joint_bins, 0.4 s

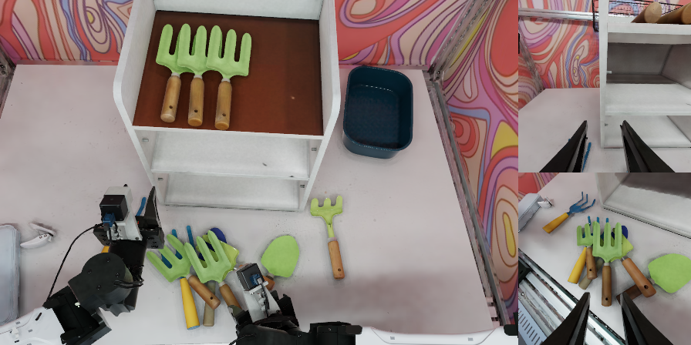R joints 85 65 30 -18 30 46, 111 -39 95, 54 48 -69, 52 -84 -17, 41. L joints -53 63 17 42 -49 -3, 280 142 208, 100 -6 -5, -7 -100 -1, 46. Camera -18 -29 867, 46 -5 -89, -2 -100 5

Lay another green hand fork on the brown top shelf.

128 146 139 120 129 129 112 143 144 136 137 144 129 124
